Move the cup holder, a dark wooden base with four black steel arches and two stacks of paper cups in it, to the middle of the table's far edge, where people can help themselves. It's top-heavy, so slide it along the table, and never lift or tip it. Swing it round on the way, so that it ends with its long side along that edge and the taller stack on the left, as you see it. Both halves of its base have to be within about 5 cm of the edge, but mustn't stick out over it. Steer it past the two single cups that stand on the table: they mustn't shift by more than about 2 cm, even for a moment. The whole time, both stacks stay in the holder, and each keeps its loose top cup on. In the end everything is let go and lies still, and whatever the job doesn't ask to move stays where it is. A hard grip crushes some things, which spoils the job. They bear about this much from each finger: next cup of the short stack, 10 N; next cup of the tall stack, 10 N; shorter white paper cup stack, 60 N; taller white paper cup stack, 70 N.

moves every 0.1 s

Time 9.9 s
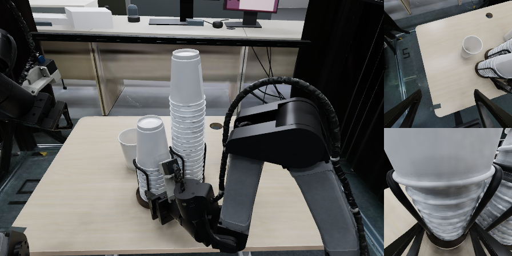C533 R481625371440522577579502561074 L422583377517580558596500472093

R493496506504473499500 L526508509514516496500
R496496503504473499500 L527507509514516496500
R499497502504474500500 L527507508514516496500
R502497499504474500500 L527508507515516495500
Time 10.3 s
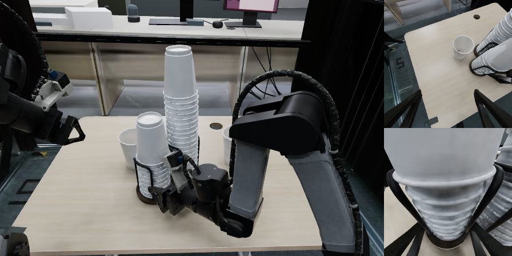C533 R482626376424522562563501577074 L428590378527574561591500459093

R504497497504475500500 L527507506515516495500
R507497495504475500500 L528506506515516495500
R508498493504475500500 L528505507515517494500
R511498491504475500500 L528505506515517494500
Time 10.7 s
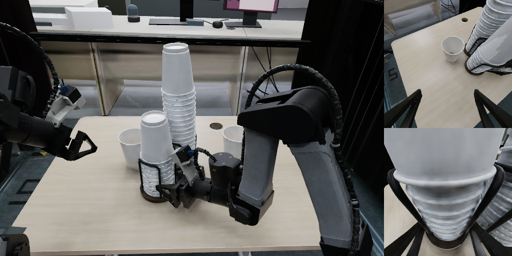C533 R486626378413522545546501589074 L435597378539568562585499448093

R513498490504475500500 L527506506514517494500
R515498488503474500500 L529505504514517494500
R517498487503474500500 L529504504514517493500
R519499485503474500500 L528505504514517493500
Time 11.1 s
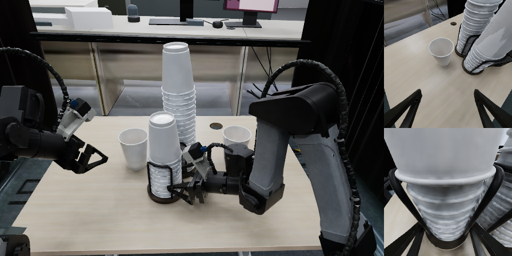C533 R492626379405521525525500597074 L442604378550561561578499437093

R520499484503474499500 L528506503513517492500
R523499483503474499500 L528506503513517492500
R525499481503474499500 L529506502513517492500
R523499479502476499500 L529505502514517492500
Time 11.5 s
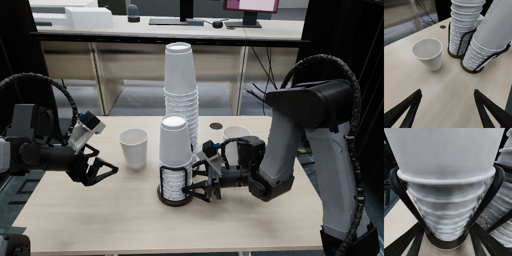C533 R499626378402521504504500600074 L449611378562554557569497427093

R520499477502479499500 L528504501514517491500
R515499478502483500500 L527503501513516491500
R512499479502485501500 L527501501513516491500
R508499481502488501500 L526500501513516491500
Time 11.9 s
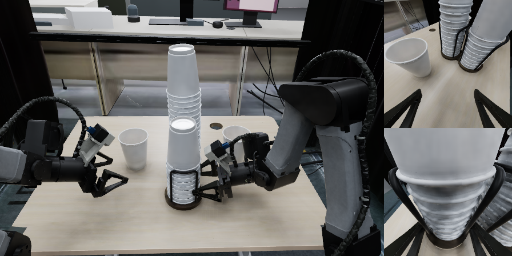C533 R504626376403522492492500600074 L456617377572547550559496419093

R505499483502490501500 L525499501513515491500
R503499485502492501500 L524499500513515491500
R502499487502494501500 L524499499512514491500
R502498491502497501520 L523499499511514491500
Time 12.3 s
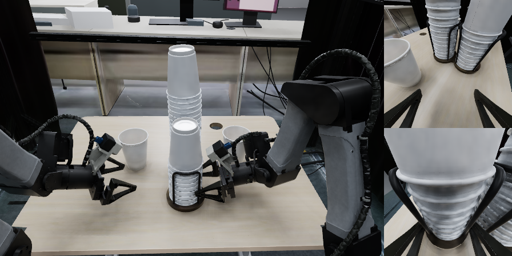C533 R505626375403522489488500599077 L462623377581540543549497413093

R501498495502500501520 L522498498511514491500
R506499500503504501512 L522498498510514490500
R510498508505508501500 L522499497510514490500
R522493510506512501500 L523500497509514490500
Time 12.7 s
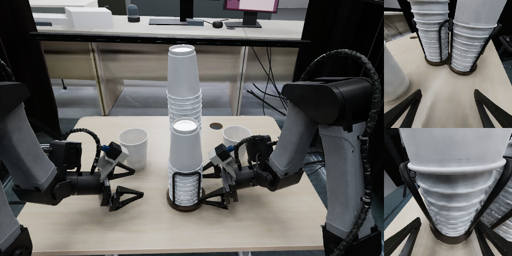C533 R508627373403522490490503599093 L467628376587534535539497408093

R534489510505516501500 L522498498509514490500
R530486510506514501500 L518493500509511491500
R526478511509512501500 L514489502509509492500
R522477510509509501500 L511488502508507493500
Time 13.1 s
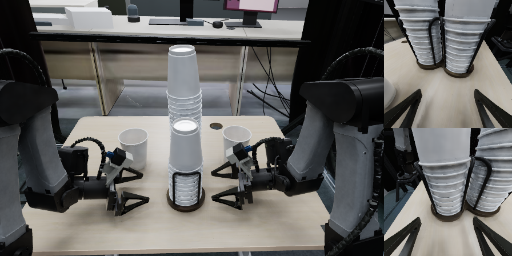C533 R518624374402521503504504600093 L471630376592527530531498405093

R522479506507508500500 L509491501506507495500
R519484504506506500500 L508493500504506496500
R514487500505503500500 L506493499503505497500
R511489498504502499500 L505495497502504497500
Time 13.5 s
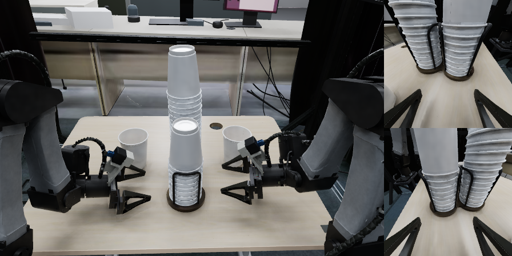C533 R524620375403521510511502599093 L472629376593524528529501404093

R509490498504501499500 L505496497501504497500
R508490498504501499500 L504497497501504498500
R507492498504500500500 L504497498501503498500
R506493498504500500500 L502497499
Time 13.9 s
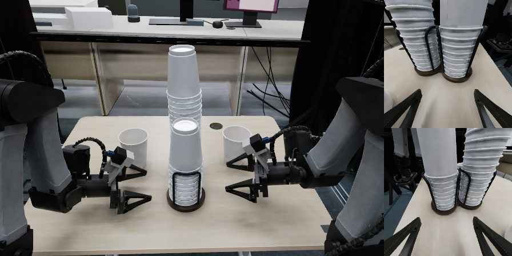C533 R526618374403521511512502599093 L473628376594522526526501404093

R506492498505500500500
R505491499505500500500
R504492500506500500500
R502494500505500500500
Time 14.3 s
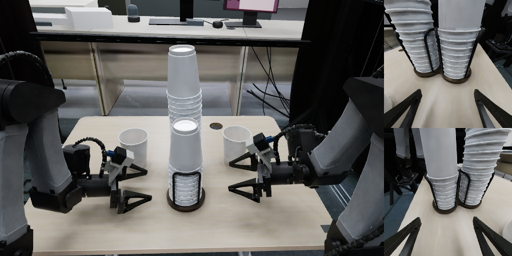C533 R528616373403521511512503599093 L474627376594521525525501403093

R501495501506500499500
R501495502506500499500
R501495503506500500500
R500495504506500500500
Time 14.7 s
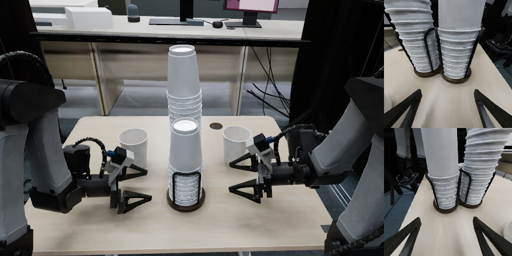C533 R528616373403521511511503599093 L474628376594521525525501403093

R500495504506500500500
R500495503505500500500
R500496503504500500500
R500498502
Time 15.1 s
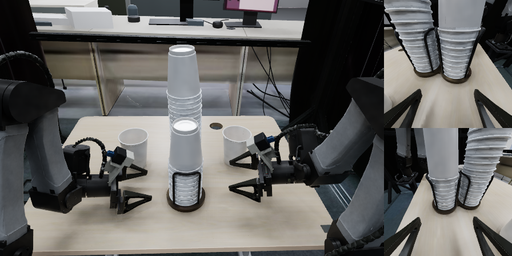C533 R528615373403521511511499599093 L474628376594521525525501403093

R500499502
hold
hold
hold
L507500500499502501500
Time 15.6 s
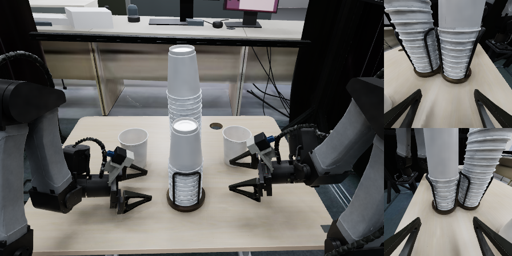C533 R528615374403521511511498599093 L474628375594521525525501403093

L513500500499505501500
L524500501500509501500
L528500501500511500500
L525501499499510500500
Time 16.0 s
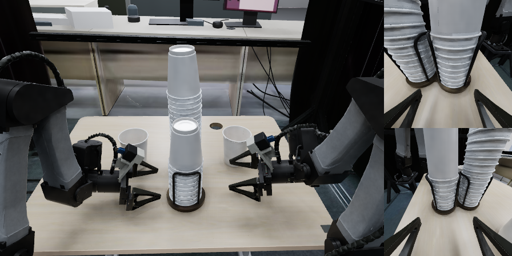C533 R528615374403521511511498599093 L481627376596521517517502401093

L521504497498508501500
L517504496498507501500
L516503497499507501500
L512503498499505501500
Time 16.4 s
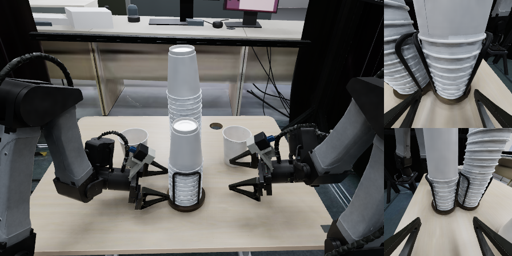C533 R528615374403521511511498599093 L487627376597521510510501401093

L510502497499505501500
L509502497499504501500
L510502497500505500500
L509502498500504500500
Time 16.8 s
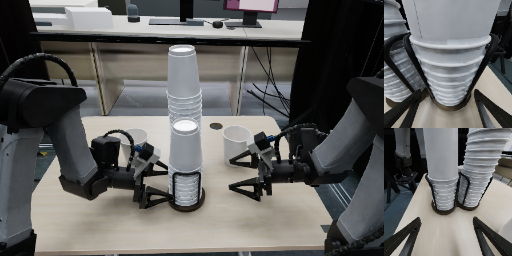C533 R528615374403521511511498599093 L490627376597521507507501400093

L508502498500504500500
L507500498500504500500
L505500498500503500500
L503501497
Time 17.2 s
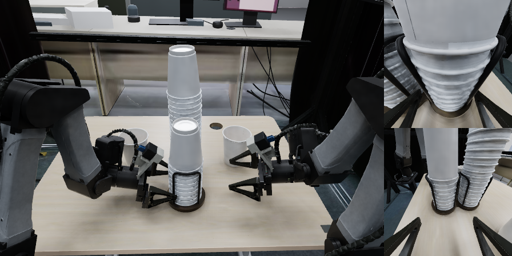C533 R528615374403521511511498599093 L492627376598521505505501400093

L501501497500502500495
L501501497500502500495
L501501497500502500490
L501501497500502500490
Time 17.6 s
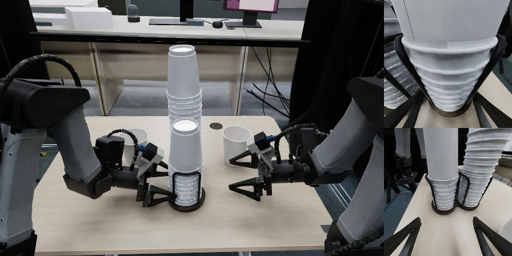C533 R528615374403521511511498599093 L492628376598521505504501400083

L501501498500502500490
L501500498500501500490
L500500499500501500490
L500500500500500500490
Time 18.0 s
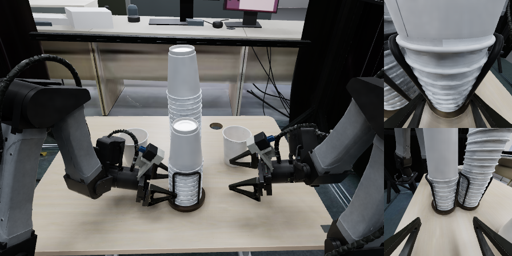C533 R528615374403521511511498599093 L492628375598521503503500400074

L500500500500500500495
L500500500500500500495
L500500500500500500495
L500500500500500500505
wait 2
L501500501500499500500
L502500502500498500500
L504499506500493500500
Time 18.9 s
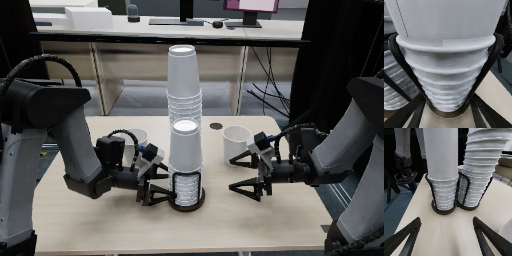C533 R528615374403521511511498599093 L492628375598521503503500400074

L506499509500489500500
L509499516500481500500
L510499522500475500500
L509498529500471499500
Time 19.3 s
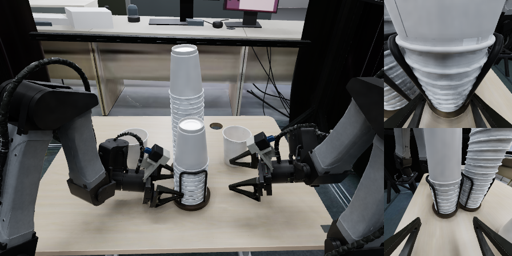C533 R528615374403521511511498599093 L497628376597521513513501401074

L507498535500467499500
L503498541500464499500
L499498546499462499500
L495498551499460499500
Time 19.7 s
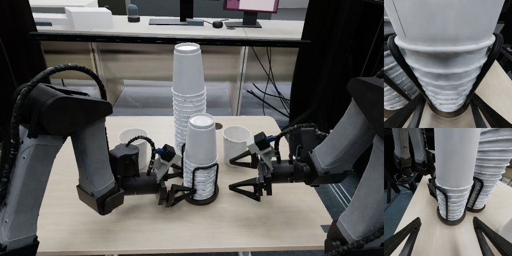C533 R528615374403521511511498599093 L503628380592521532532501405074

L493498555499459499500
L490498561499458498500
L487498563499457498500
L485498565499457498500
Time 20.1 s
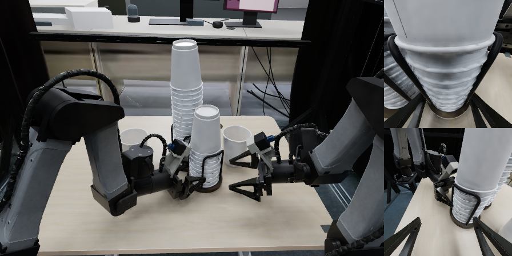C533 R528615374403521511511498599093 L507628391581521555556502417074

L483498565499457498500
L480498566498458498500
L478498566498459498500
L476498565499461498500
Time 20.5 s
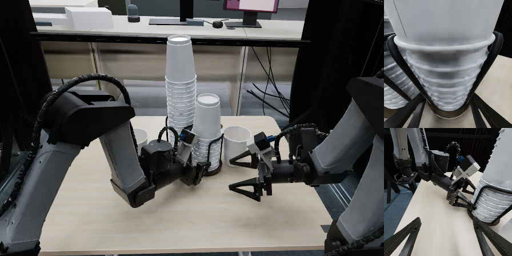C533 R528615374403521511511498599093 L509628407562522575577502436074

L475498563499463497500
L474498561499465497500
L474497559499467497500
L473497559499469497500
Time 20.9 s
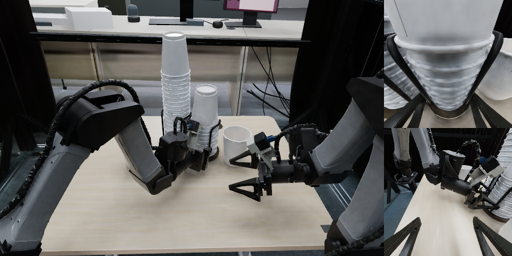C533 R528615374403521511511498599093 L509628422543522588590502456074

L472497559500470497500
L470497560500471497500
L469497560500472497500
L470497543500478497500
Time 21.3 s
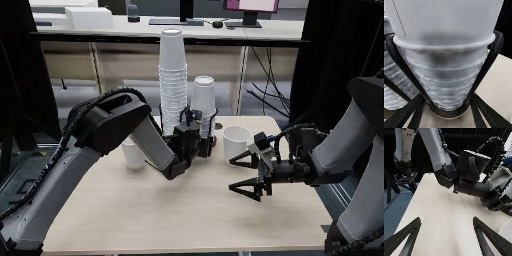C533 R528615374403521511511498599093 L509628438526522594596502473074

L470497541500479498500
L471497540501480498500
L473496540501481497500
L472497537501482497500
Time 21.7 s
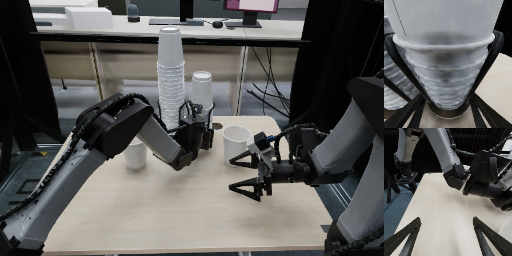C533 R528615374403521511511498599093 L508628447516522596599502483074

L472497532501483497500
L473496530501484497500
L474496527501486497500
L474497524502487497500
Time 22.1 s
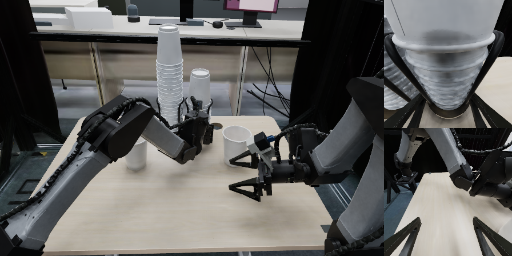C533 R528615374403521511511498599093 L507628453509523597599502490074

L474496523502488497500
L475496521502488497500
L475496521502488497500
L475496518502489497500
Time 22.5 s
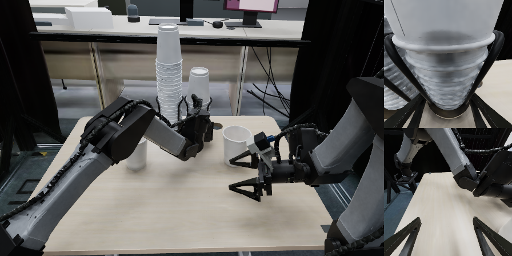C533 R528615374403521511511498599093 L507628456506523597600502494074

L476496517502490497500
L476496517502490497500
L476497516502490497500
L476497514502491497500
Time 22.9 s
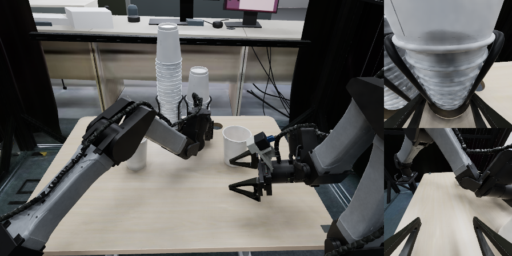C533 R528615374403521511511498599093 L507628458504523597600502495074

L476497512502491497500
L476497512502491497500
L476497512502491497500
L476496512502491497500
L477497511502492497500
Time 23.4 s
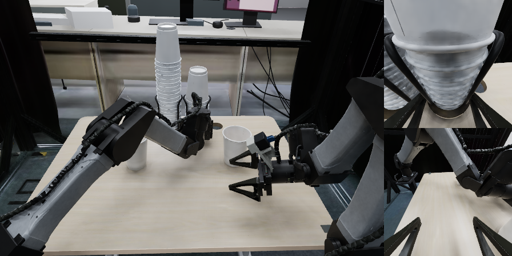C533 R528615374403521511511498599093 L505628459503523597600502497074

L480497509502493497500
L485496506502494498500
L492497502502496498500
L500497499502498498500
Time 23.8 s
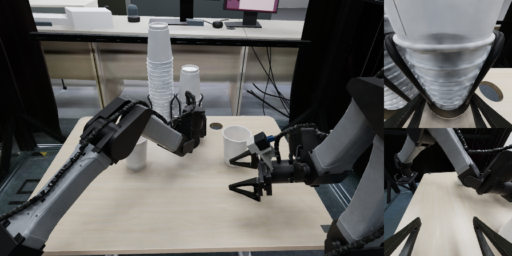C533 R528615374403521511511498599093 L499628461497522597600502503074

L505497498
L507497497
L506497497
L506497497
L506497497
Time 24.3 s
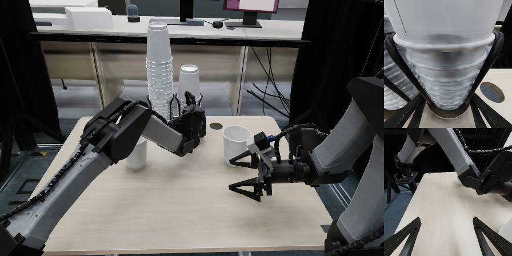C533 R528615374403521511511498599093 L499628462496522598600501504074

L506497497
L506497498
L504497498
L503497499
L503498499500501499520
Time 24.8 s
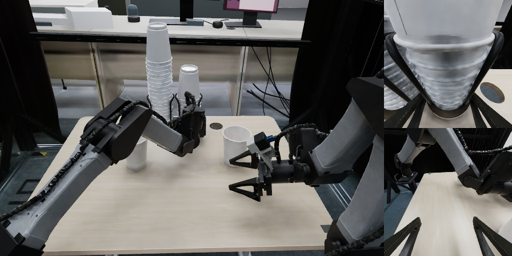C533 R528615374403521511511498599093 L499628462495521598600500505077

L503498499500501499520
L503500499499502501512
L504505499497504505500
L505506498496504506500
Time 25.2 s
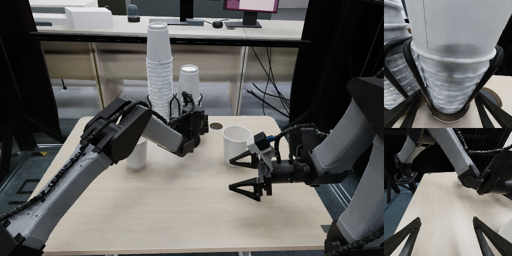C533 R528615374403521511511498599093 L498626462494518598600495507092

L505506498496504506500
L504505493497504505500
L504502489497504504500
L503495476498504503500
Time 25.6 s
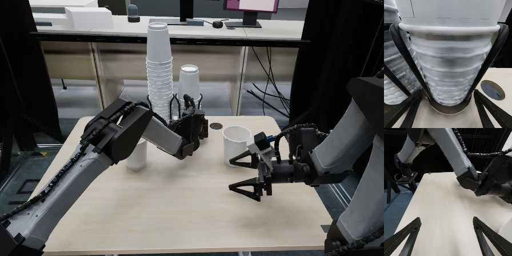C533 R528615374403521511511498599093 L498631459496523597600501504092

L504479467501505501500
L506456464504505498500
L508440468507505495500
L506433475507504494500
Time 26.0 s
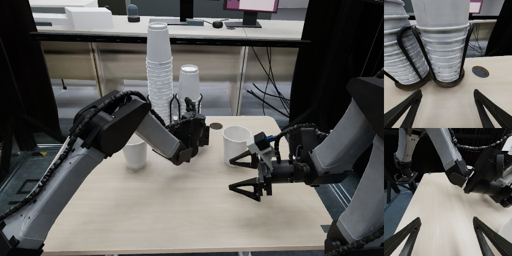C533 R528615374403521511511498599093 L500626447501525597600503499092

L503436479506503495500
L500451486504502497500
L499465491502501499500
L498483495
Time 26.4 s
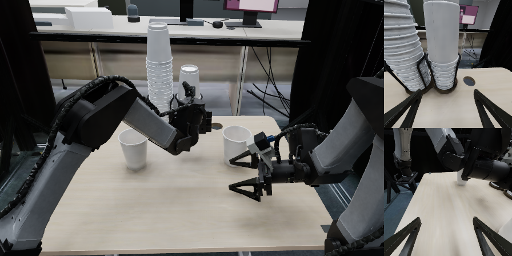C533 R528615374403521511511498599093 L501611443504520598600499497092

L497494496
L497497496
L498495497
L498493498
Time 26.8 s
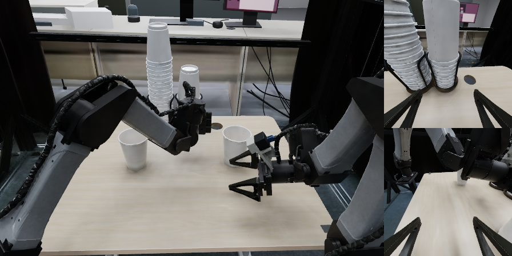C533 R528615374403521511511498599093 L501612443503522598600500496092

L499492498
L499491498
L499492499
L500494499
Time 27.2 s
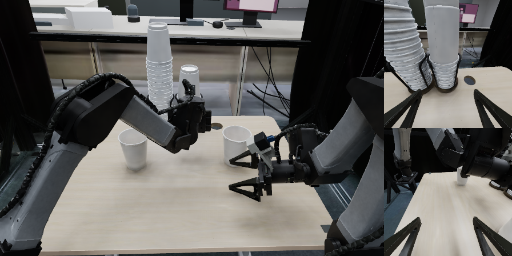C533 R528615374403521511511498599093 L500610443504521598600500496092

L500499500
L500502499
L500503500
L500502500
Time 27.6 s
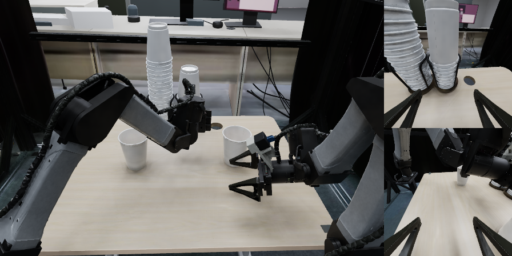C533 R528615374403521511511498599093 L500610442504521598600500496092

hold
hold
hold
hold
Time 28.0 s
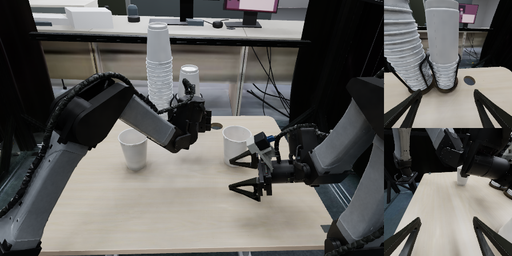C533 R528615374403521511511498599093 L500610442504521598600500496092

hold
hold
hold
hold
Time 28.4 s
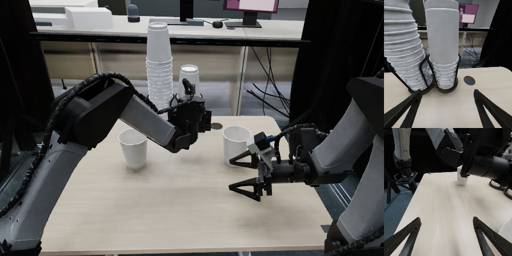C533 R528615374403521511511498599093 L500610442504521598600500496092

hold
hold
hold
hold
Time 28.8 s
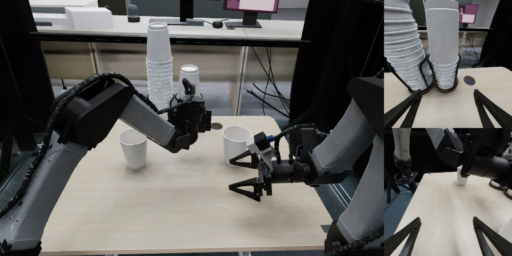C533 R528615374403521511511498599093 L500610442504521598600500496092

done
